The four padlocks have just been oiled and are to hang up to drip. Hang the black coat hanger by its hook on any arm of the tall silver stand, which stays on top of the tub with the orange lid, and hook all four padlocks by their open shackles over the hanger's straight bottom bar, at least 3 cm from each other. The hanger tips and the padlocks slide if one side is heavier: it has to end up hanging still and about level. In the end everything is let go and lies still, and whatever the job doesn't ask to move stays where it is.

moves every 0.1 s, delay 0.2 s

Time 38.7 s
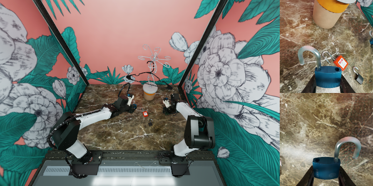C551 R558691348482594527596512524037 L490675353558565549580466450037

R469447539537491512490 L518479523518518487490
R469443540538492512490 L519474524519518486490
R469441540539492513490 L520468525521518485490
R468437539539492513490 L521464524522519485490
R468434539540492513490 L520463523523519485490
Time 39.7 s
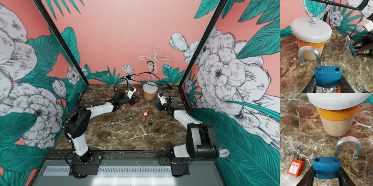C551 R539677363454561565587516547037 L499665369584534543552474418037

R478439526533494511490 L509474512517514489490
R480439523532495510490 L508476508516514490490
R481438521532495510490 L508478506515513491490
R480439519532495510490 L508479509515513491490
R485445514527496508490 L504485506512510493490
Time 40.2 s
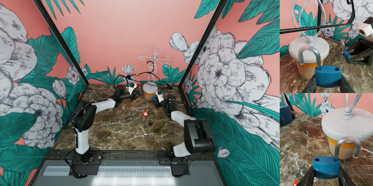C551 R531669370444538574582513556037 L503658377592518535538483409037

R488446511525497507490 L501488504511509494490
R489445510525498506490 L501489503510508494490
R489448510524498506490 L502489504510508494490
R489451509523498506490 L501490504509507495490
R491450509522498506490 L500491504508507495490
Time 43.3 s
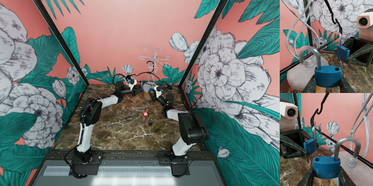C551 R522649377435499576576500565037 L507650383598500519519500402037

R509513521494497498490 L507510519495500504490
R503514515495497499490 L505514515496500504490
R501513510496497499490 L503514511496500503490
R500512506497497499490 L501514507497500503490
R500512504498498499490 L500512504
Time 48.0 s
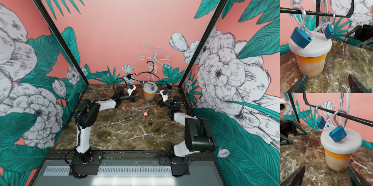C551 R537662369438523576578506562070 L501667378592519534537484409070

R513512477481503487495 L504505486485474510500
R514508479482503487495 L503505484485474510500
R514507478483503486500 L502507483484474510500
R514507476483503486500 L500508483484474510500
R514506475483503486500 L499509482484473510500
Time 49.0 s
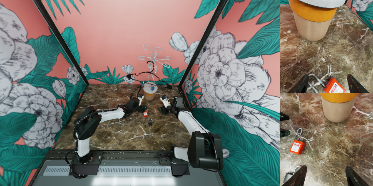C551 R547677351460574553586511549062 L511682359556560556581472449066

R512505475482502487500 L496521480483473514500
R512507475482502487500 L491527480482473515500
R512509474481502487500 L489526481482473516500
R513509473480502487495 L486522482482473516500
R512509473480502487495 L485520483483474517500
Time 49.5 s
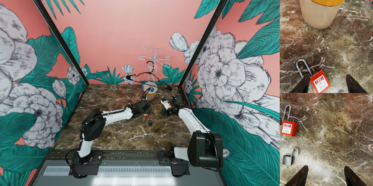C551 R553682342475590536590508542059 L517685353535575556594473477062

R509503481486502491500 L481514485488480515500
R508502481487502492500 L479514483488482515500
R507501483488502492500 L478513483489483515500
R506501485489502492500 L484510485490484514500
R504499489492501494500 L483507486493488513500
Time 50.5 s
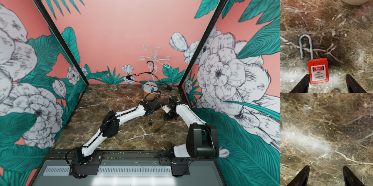C551 R560689330496600506593502536055 L519694348505592540598487518062

R502498490493501496500 L483506483493492513500
R501496493495501497500 L483504484494494512500
R500494496497500498500 L482503484495496511500
R499493498 L479501483496498511500
R498493499 L482499486497499509500
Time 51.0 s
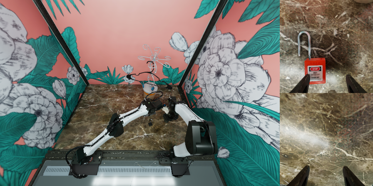C551 R561690328500600499594500535055 L520696348499593536596492526062

R497493499 L484498488498499508500
R497493499 L487494489498499507500
R498494499 L487494490498499506500
R499497498 L489494492499500505500
R499499497 L492495497500500503500
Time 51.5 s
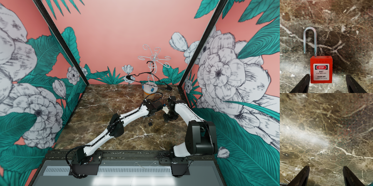C551 R561689328501600499594500535055 L518698345494594533596497527062

R499499499 L494493500
L498488503
L500488503
L500492503
L500498502
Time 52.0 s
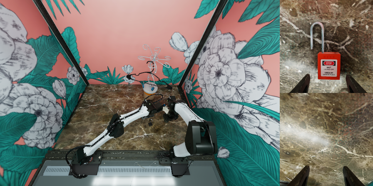C551 R560689327501600497594500535055 L516698343490594532596501527062

L500502501
L500503501
L500503501
L500503501
L500503501
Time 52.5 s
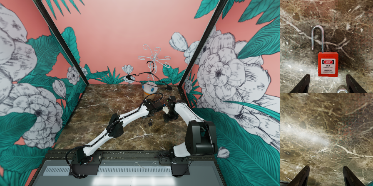C551 R560689327501600497594500535055 L516696344491594533596500527062

L500503501
L500503501
L500503500
L500503500
L500503500
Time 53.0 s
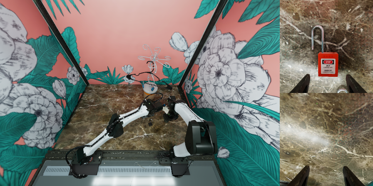C551 R560689327501600498594500535055 L516696344491594533596500527062

L500503500
L499503499
L499503499
L500503500
L500502500
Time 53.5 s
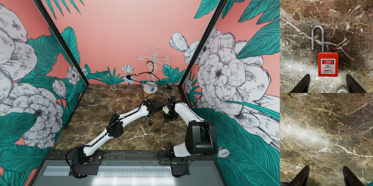C551 R560689327501600498594500535055 L516696344491594533596500527062

hold
hold
hold
hold
hold
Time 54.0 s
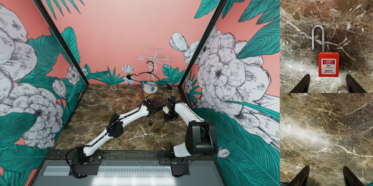C551 R560689327501600498594500535055 L515696344491594533596500527062

hold
hold
hold
L500503500
L500503499
L500502499
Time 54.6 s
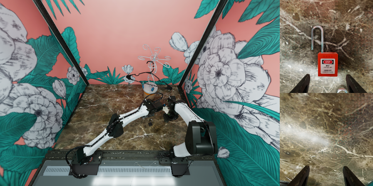C551 R560689327501600498594500535055 L516696344491594533596499527062

hold
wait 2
L499515502
L499530505500501501500
L499528504
L503511505
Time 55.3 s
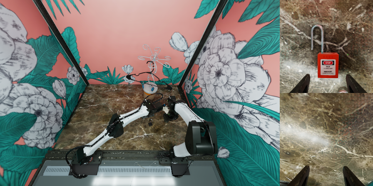C551 R560689327501600498594500535055 L515699343490594532596501527062

L504502505502501497500
L500502503
L498501501
L497501500
L497501500
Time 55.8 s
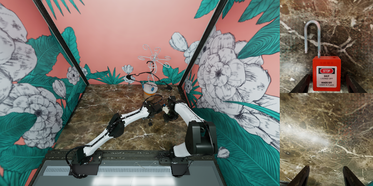C551 R560689327501600498594500535055 L516703344491594533596500526062

L497501500
L497501500499500501460
L497501500499500501460
L499501499499500500460
L500501498499500500461
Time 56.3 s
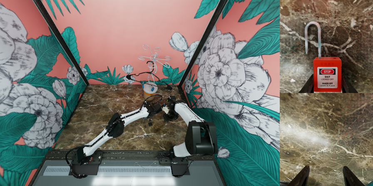C551 R560689327501600498594500535055 L516703345491594534597500526041

L500501498499500500461
L500501498499500500461
L494487501501503499490
L489474503504505498490
L486470509509510495490
L490465517515514491490
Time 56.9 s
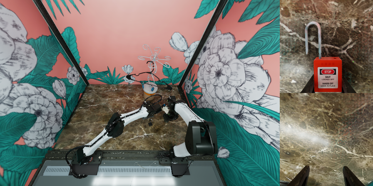C551 R560689327501600498594500535055 L514703344491594534597501525039

L498460524520518487490
L507456531525520484490
L513451535528521482490
L514448537529521481490
L514445538530520481490
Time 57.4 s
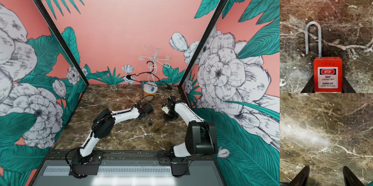C551 R560689327501600498594500535055 L501702344498592540600499507039

L514443539530520481490
L515442537530521480490
L516441535530522480490
R487503498 L516439533530523479490
R474506496 L517436533530523479490
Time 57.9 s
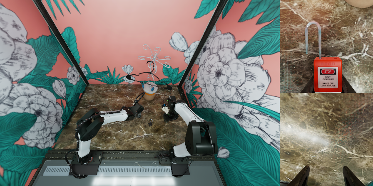C551 R560689327501600498594500535055 L494698351518581555598490483039

R464509494 L518432533531523478490
R476509494 L522435527527518481490
R477512493499505501500 L522433526527518481490
R474513492499505501500 L520432526528520481490
R466515491499504501500 L515431526530522480490
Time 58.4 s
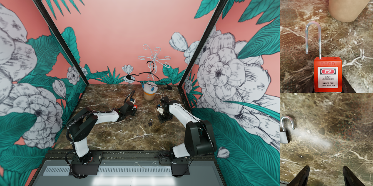C551 R550689326501600499592500539055 L489694358540568561590484460039

R462517490498504501500 L511429529532522480490
R476515493498505500500 L516431523528518482490
R478517493497506500500 L519430521529519482490
R477518494497506500500 L519432521530521482490
R472520493497504500500 L515435522531523482490
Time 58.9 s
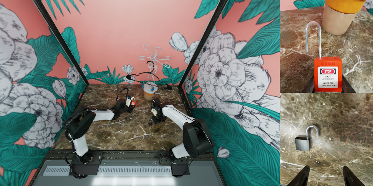C551 R537691325500600501592499539055 L486689365558553562579482442039

R472522494497504500500 L511440526532523483490
R474521497498504500500 L511442525532524484490
R483516499499505500500 L516437524534526483490
R491511501499504500500 L517430524536526482490
R497507502500504501500 L516429522537526482490
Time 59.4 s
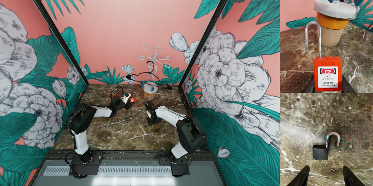C551 R527696322501600499592499538055 L485683372576535555563483424039

R499506501 L514432519536526484490
R500506501 L511436517536526485490
R500506500 L509438515535525486490
R501506499 L508447506530520489490
R501505498 L507451503527518490490
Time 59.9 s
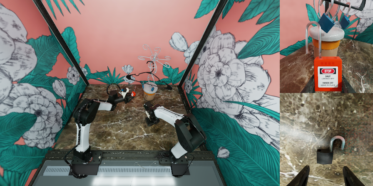C551 R525697323500600500593500536055 L486673384591510540541495409039

R501504498 L507455501525517490490
R501503498 L506457505525516490490
R502502498 L504463501521512492490
R502502497 L501465500518510493490
R501501498 L501465500518510493490
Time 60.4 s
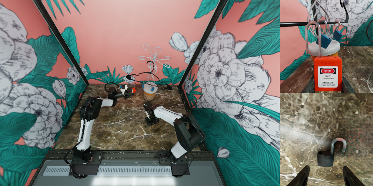C551 R525698323500600500594500535055 L487667389597495523523510403039

L503466502518510493490
L502469502517509493490
L501471501516509494490
L501472500515508494490
L501474498513505495490
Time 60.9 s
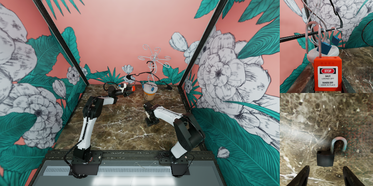C551 R525699322500600499594500535055 L487663391599488512514518403039

L501477495511503496490
L501479495510502497490
L502480496510502497490
L502480497510501497490
L502482497509501497490
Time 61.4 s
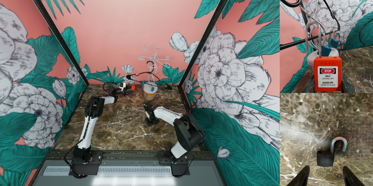C551 R525699322500600499594500535055 L486661392599486507510522403039

L501489497506500498490
L501494499503500499490
L500498500
hold
hold
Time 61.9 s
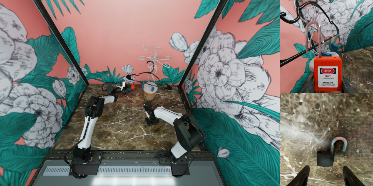C551 R525699322500600499594500535055 L486656391598483505510529405039

hold
R499510500500501500500
R499520501500502500500
R499518500
R499512501
R498503504
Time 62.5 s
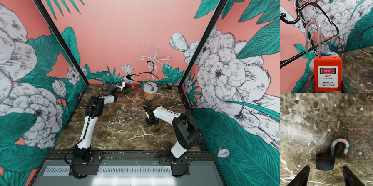C551 R526702322501600497594500534055 L486656391598483505510530405039

R498501504
R499501502
hold
hold
hold
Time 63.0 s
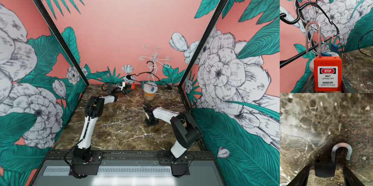C551 R525703322501600498594500533055 L486656391598483505510530405039

R500500501501500500460
R500500500501500500460
R500500500500500500465
R500501499500500500472
R500500499500500500472
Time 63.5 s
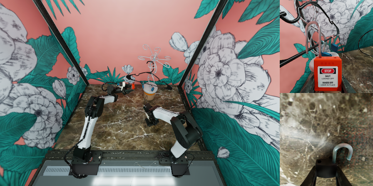C551 R525703323501600499594500533029 L486657392598483505510529405039

R500500499500500500472
R501485504503499502490
R503470508507499504490
R505463517513497507490
R507460524519496510490
R508464528522494511490
R506468530523493512490
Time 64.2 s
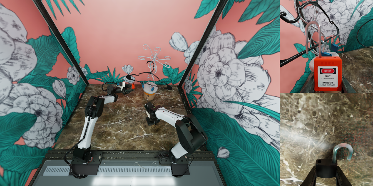C551 R526697325496600507594502533029 L486657392598483505510529405039

R503467534525492513490
R501464538527491514490
R500462540529491514490
R499460541530491514490
R498458541531490514490
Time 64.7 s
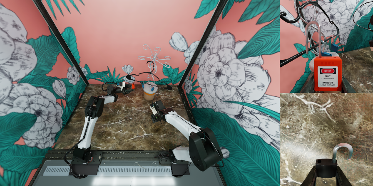C551 R532689333482594530593507537029 L486657392598483505510529405039

R498455542532490515490
R497452543533490515490
R497450543534490515490
R497447543535490515490
R497445542536490514490
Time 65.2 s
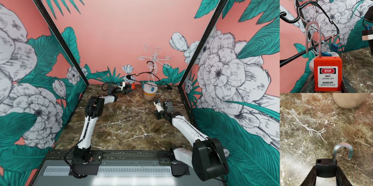C551 R535682343466578552590511543029 L486657392598483505510529405039

R498442542537490514490
R498440541537490514490
R499442540537490514490
R500442538537490513490
R500441536537491513490
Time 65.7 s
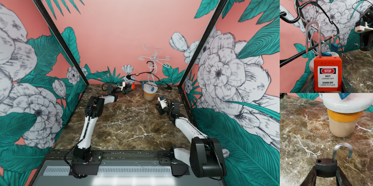C551 R538672355451553569585512551029 L486657392598483505510529405039

R501437535538491513490
R502436533538492513490
R504435531539492513490
R502441521532494509490
R500445513526495505490
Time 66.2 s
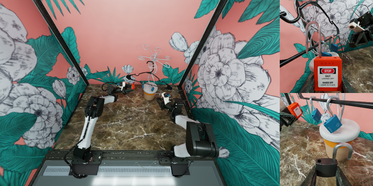C551 R540664367440522577580510559029 L486657392598483505510529405039

R498447507522497502490
R499456506518498500490
R501464506515499500490
R501468506513499499490
R502473506511500499490
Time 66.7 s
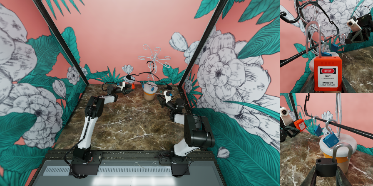C551 R540658370436506577577507563029 L486657392598483505510529405039

R502482503507500499490
R501492501503501500490
R501497500
hold
hold
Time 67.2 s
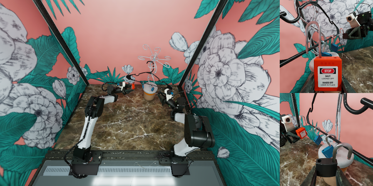C551 R540651371436499577577500564029 L486657392598483505510529405039

hold
R504498508501500500490 L504498508501500500490
R508498516502499501490 L508496517502500499490
R510499521 L509498522
R510506522 L510509522497500501490
R505511516497499500490 L509518517493500502490
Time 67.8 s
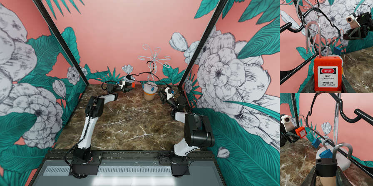C551 R542648374436496577577498564029 L487651394598481504510535407039

R503510513497499500490 L509518514492500502490
R502513509497499500490 L507518510493501502490
R502518507496499500490 L506518508494501501490
R501523504495499501490 L504522506495501501490
R501523503496500500490 L503526505495500501490
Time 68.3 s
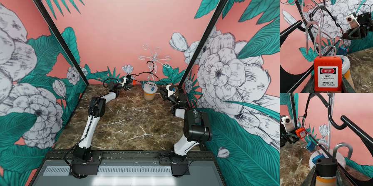C551 R544647379436494576577497564029 L489651400598482504510535407039

R500523502 L502530506494500501490
R500523501 L501530507495500501490
R500524500497500500490 L500529508496501501490
R500523499496499500490 L499526507496501501490
R500521498496499500490 L498523505496501501490
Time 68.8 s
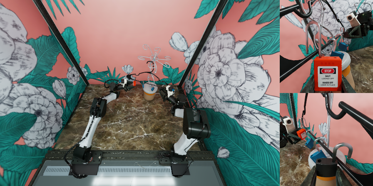C551 R544650380435494576576497565029 L489657402598482504510534407039

R500519499496500500490 L498521503496501501490
R500519499496500500490 L498521503496501501490
R500520499495500501490 L498520503497501501490
R500520499495500501490 L497520503496501501490
R500518499495500501490 L497520502496501501490
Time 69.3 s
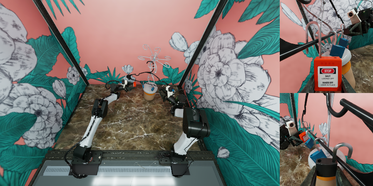C551 R544651380435494576576497565029 L489661403598482504510534406039

R500510499 L497517501497501501490
R500502500 L498515500497501501490
L498513500
L498512499
L498512499
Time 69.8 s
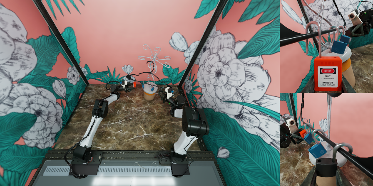C551 R544655380435497576576500565029 L489663404598482505510533406039

L499512499
L499512499
L499510499
L500506499
hold
hold
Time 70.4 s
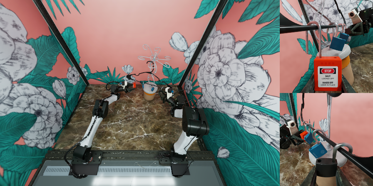C551 R544655380435497576576500565029 L488666404598482505510531405039

hold
hold
hold
hold
R500500500500500500534 L500499500501500500534
R500500500500500499534 L500499500500500500534
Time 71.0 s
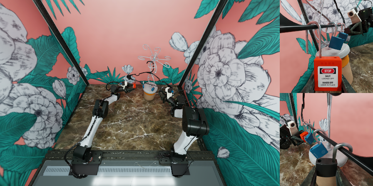C551 R544655380435497576576500565029 L488666404598483504509530405039

R506500492500500499528 L490499499500500502530
R512500484 L481502498499500505500
R516500477499500498500 L472502497499500507500
R516495472 L468492496502500508500
R510491470501498497500 L470478490505501509500
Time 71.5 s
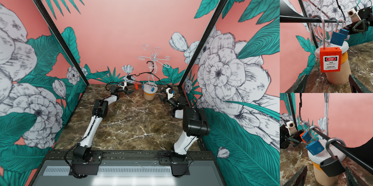C551 R547657378437498577577502563062 L485671404599485505509528404072

R505495470499497497500 L477475485505501509500
R500498473498497497500 L484479483505502509500
R497502477497497497500 L489486483504502509500
R495504481497497498500 L493494484502503508500
R495506484496498498500 L495498484500503507500
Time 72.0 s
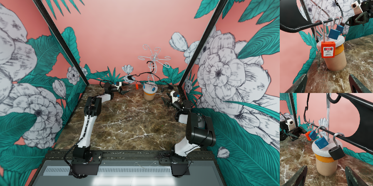C551 R552654368437499578578499563062 L473668402600495507508530405072

R496506485496498499500 L497497484500503506500
R497504486497499499500 L495496484499502506500
R497504487497499499500 L494493485500502506500
R496504487497499499500 L494491485500501505500
R497504488497499499500 L495492485500501504500
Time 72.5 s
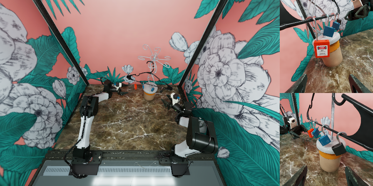C551 R551654363436501577577499564062 L472669399600503506505531405072

R497504491497499499500 L497493487499501503500
R498505494497499499500 L498494489
R498505495497499499500 L498492491
R498505496 L498490492
R498504496 L499488492
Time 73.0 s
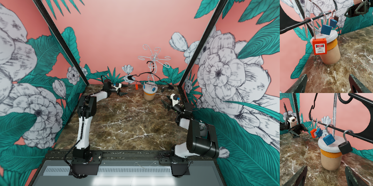C551 R551654361436502577577499564062 L471670397600507505503531405072

R498503496 L499487492
R499503497 L499488494
R499502498 L499492496
L500499498
L500504498
